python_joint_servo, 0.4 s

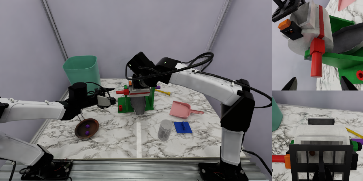R joints 61 112 118 -56 37 39, 328 -24 281, 78 14 -61, 16 -99 -3, 6. L joints -32 80 34 33 21 71, 319 130 193, 59 -78 -21, -42 -8 -90, 60. Camera -176 7 636, 77 -1 -64, 0 -100 1
right.servo_j([1.072, 1.962, 2.057, -0.986, 0.646, 0.673])
right.gripper.move(0.006)
left.servo_j([-0.554, 1.392, 0.591, 0.572, 0.370, 1.240])
left.gripper.move(0.060)

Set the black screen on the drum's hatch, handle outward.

right.servo_j([1.072, 1.957, 2.060, -0.985, 0.653, 0.672])
right.gripper.move(0.000)
